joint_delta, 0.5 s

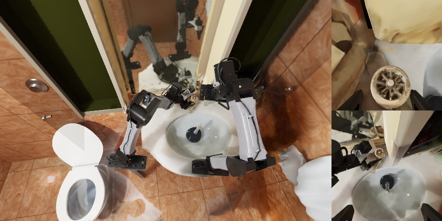R joints 15 77 100 -84 8 14, 280 -175 322, 48 0 -88, -2 -100 -1, 92. L joints -32 124 69 20 30 15, 411 -123 54, 33 -80 -51, -91 -41 6, 63. Camera -136 24 931, 46 2 -89, 7 -100 2

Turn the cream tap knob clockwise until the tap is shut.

L393452431600170323501
